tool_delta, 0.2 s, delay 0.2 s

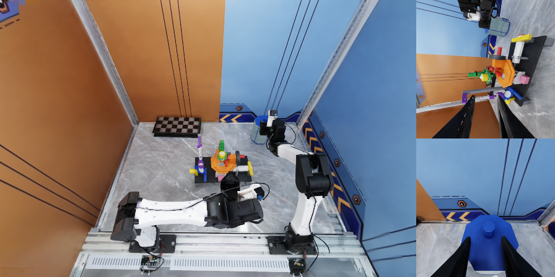R 331 714 716, 1 25 97, 100 1 -1, 50. L 85 623 319, 13 31 94, 10 94 -33, 37. Camera 897, -1 77 64, 100 1 0

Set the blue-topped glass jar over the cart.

R497507519500498499499 L500500500500500500499
